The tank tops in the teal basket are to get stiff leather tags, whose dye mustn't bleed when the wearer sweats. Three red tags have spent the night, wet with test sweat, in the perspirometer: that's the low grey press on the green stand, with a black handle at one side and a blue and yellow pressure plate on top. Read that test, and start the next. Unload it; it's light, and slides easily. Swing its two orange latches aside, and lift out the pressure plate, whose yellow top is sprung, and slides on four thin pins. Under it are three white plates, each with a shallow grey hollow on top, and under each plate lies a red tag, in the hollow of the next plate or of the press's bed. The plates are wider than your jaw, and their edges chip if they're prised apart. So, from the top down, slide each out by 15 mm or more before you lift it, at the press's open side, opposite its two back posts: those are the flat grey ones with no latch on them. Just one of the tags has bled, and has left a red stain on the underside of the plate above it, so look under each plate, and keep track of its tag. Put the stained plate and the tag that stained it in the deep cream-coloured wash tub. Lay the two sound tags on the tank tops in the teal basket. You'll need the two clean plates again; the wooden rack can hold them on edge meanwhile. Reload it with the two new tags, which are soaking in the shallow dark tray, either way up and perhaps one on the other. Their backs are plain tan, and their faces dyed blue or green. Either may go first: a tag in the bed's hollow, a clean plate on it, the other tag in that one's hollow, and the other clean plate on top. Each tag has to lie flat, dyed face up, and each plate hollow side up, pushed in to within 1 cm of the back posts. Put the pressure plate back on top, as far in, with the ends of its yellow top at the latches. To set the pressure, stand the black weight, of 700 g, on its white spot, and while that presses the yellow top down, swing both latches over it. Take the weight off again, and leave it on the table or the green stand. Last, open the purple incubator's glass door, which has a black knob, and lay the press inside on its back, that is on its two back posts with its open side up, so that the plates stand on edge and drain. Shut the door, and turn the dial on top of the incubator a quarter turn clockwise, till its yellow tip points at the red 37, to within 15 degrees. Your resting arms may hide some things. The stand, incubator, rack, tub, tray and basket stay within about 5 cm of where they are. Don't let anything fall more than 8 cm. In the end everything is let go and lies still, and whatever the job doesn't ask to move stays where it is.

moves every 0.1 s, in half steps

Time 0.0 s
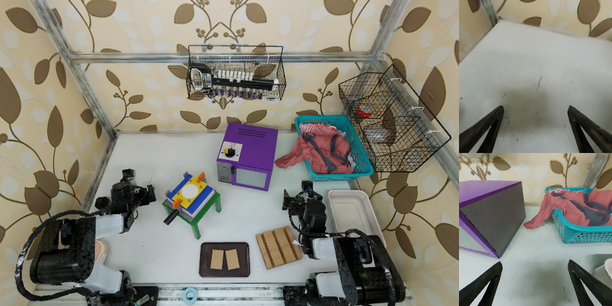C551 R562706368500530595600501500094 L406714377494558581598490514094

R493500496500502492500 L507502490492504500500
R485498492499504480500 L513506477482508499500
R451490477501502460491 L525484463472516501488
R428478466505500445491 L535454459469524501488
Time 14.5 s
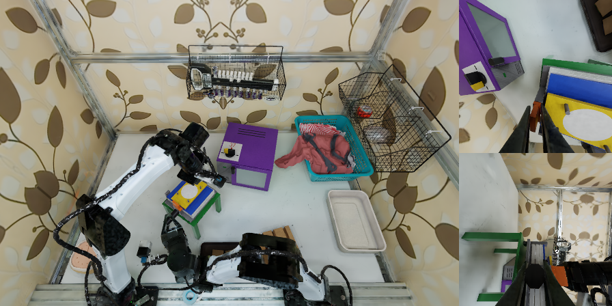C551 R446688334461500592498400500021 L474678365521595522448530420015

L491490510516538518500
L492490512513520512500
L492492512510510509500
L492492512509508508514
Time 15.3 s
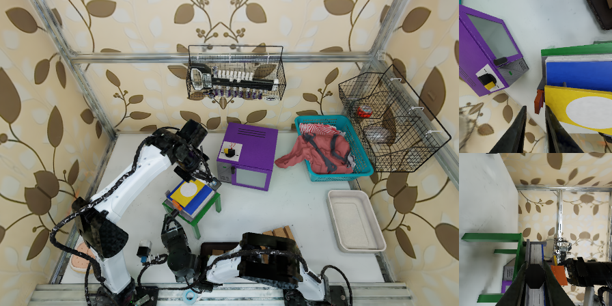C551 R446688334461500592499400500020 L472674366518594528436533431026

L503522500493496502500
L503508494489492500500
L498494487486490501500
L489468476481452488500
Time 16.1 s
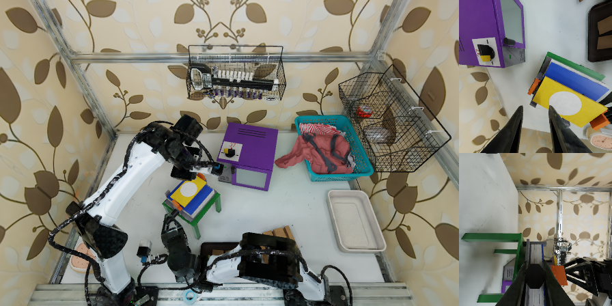C551 R446688334461500592499400500020 L468666361516595527487529405041

L480486457475352442517
L481496461475358442525
L487498469478362442517
L490502475481384450519
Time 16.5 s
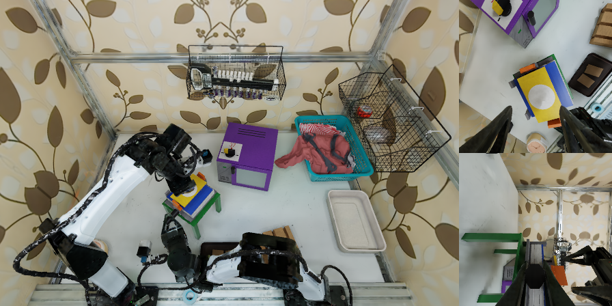C551 R446688334461500592499400500020 L462666353518594528554515417072

L493502480485402457511
L500500489490432469509
L503500494493454478500
L506498500498476485500
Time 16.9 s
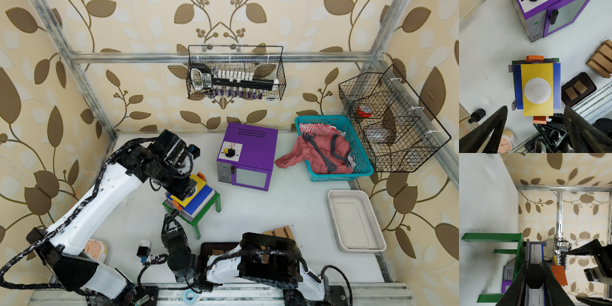C551 R446688334461500592499400500020 L460666350519594530579504439083

L507500501501488490500
L509498502502496491500
L509498502504496493500
L507498504503496494500
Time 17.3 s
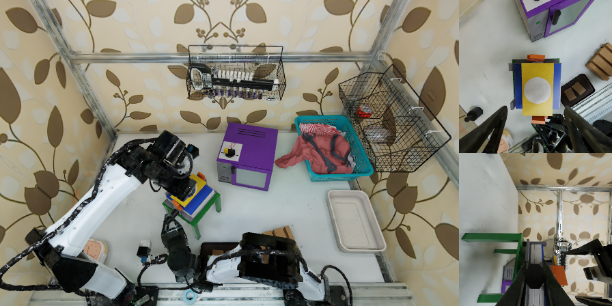C551 R446688334461500592499400500020 L460666350519594530580503441083

L507498504501498493500
L507498504503498494500
L507498504503498494500
L507498501
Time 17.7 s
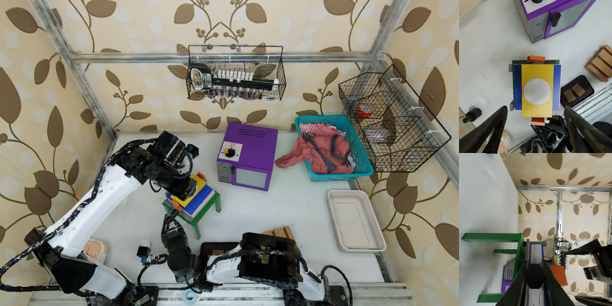C551 R446688334461500592499400500020 L461666350520593531581502442083

L504498501
hold
hold
hold
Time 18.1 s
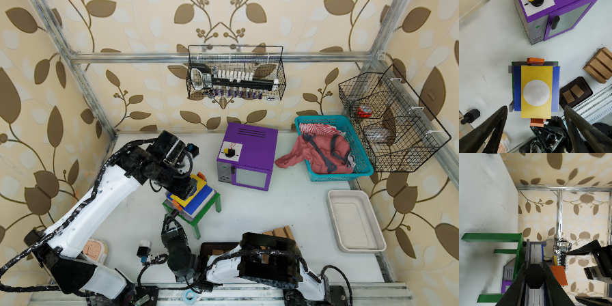C551 R446688334461500592499400500020 L461666350521593531581501442083

hold
L509510511503502497500
L517520523507502495500
L521544527508504494500
L522558529510504495500
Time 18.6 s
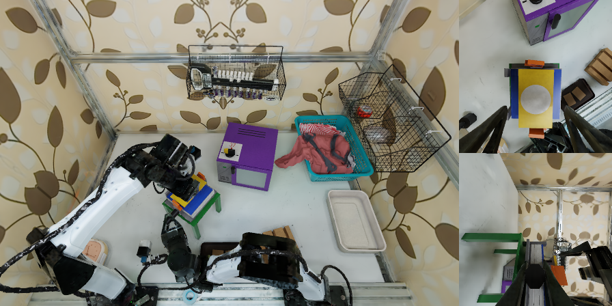C551 R446688334461500592499400500020 L462672352522592531581501442083

L514552518506504497500
L508534512504502498500
L503510508
L502502504503502500500
